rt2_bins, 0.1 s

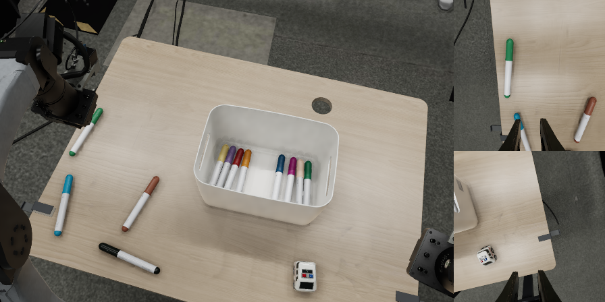R 255 -289 234, 36 -8 -93, -20 -98 1, 22. L 385 350 142, 21 3 -98, -1 -100 -3, 22. Camera 61 -35 807, 44 12 -89, 27 -96 0

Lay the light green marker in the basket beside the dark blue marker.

0 128 128 128 128 128 128 196 128 139 119 127 128 127 196
